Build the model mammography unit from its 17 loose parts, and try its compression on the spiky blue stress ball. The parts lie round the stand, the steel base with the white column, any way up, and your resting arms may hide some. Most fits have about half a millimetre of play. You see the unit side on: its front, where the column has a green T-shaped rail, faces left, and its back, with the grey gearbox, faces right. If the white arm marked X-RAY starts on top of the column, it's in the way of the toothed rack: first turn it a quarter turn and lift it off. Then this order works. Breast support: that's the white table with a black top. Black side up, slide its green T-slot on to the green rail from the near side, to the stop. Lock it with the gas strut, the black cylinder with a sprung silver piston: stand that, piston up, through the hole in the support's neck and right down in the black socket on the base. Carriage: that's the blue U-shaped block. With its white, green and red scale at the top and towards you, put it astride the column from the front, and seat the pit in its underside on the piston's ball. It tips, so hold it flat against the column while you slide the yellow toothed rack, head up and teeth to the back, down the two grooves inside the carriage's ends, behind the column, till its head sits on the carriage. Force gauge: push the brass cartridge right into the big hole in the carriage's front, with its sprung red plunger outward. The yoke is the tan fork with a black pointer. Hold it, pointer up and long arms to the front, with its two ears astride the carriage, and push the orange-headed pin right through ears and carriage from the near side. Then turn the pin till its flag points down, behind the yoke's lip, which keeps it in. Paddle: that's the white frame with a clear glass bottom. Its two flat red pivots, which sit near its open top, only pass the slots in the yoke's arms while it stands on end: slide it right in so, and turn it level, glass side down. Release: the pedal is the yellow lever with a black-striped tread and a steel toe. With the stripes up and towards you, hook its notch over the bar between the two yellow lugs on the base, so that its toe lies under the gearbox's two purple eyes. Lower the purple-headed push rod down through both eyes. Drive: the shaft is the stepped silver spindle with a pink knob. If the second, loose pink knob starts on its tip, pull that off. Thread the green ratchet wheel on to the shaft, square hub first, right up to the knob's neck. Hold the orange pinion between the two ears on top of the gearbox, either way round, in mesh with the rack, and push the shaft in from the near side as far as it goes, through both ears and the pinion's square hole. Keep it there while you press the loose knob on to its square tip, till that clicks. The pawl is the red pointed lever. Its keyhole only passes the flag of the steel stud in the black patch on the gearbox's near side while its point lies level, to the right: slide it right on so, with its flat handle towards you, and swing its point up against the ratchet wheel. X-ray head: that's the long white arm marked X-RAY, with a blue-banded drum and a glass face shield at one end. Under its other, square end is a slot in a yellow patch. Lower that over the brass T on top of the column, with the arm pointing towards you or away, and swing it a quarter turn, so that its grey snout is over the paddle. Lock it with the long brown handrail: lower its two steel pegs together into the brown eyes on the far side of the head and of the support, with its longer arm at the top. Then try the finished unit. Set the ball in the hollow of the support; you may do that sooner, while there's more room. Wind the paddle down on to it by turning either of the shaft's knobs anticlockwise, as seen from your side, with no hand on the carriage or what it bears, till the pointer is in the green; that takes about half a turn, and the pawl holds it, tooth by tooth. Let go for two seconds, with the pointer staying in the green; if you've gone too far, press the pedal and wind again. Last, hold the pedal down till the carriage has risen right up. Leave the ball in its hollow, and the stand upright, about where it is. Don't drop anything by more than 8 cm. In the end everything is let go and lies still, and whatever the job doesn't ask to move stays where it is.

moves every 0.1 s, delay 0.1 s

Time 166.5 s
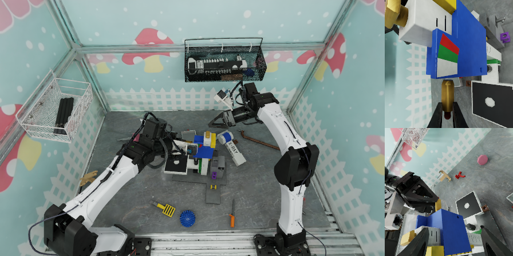C550 R517652380408538490520568571067 L491660364558559556495571430016

L508500498497501502490
L507500500495500502490
L506499500499500501490
L505500499503500501490
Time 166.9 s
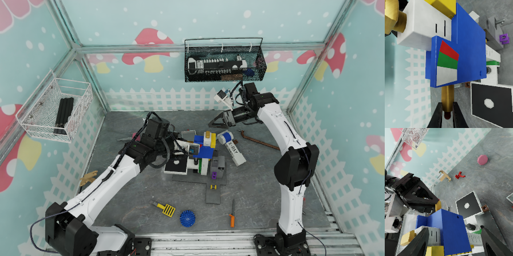C550 R517652380408538490520568571067 L492660364557561556495570429016

L505501498505501501490
L504500499506501500490
L505499499502501500490
L507499498498501500490
